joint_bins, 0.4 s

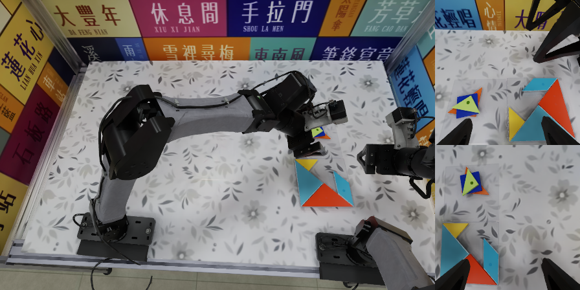R joints -24 51 39 -53 -16 -23, 209 -344 125, 48 10 -87, 7 -99 -8, 83. L joints -58 121 92 -13 23 18, 251 -204 130, 4 -78 -63, -100 -7 1, 82. Camera -92 1 726, 45 8 -89, 9 -99 -4

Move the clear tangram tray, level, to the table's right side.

done
